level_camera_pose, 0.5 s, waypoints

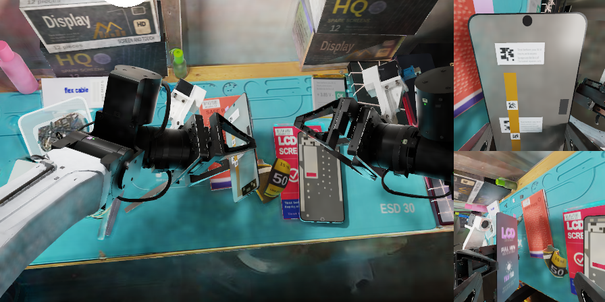R 159 506 213, -67 62 39, 65 75 -8, 95. L 40 544 196, 88 45 10, 44 -89 13, 73. Camera 653, 5 94 35, 100 -5 0
R540626303433562539565575492095 L510636299588545510544411513073

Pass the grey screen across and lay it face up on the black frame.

R531621306410519539520598499095 L513624299599501512501400503067
